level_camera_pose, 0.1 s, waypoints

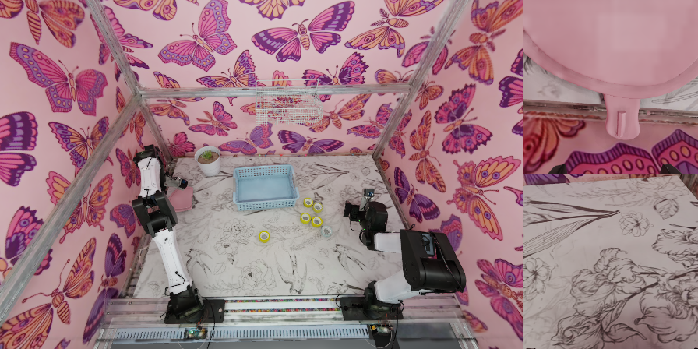R 410 822 506, 12 45 88, 99 -1 -13, 92. L -471 817 580, -24 97 5, 6 6 -100, 56. Camera 895, -1 77 64, 100 1 0
R602705377512545588599499487092 L382704395476597505506506400056

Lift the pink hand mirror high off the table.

L383705393479598502507504400056
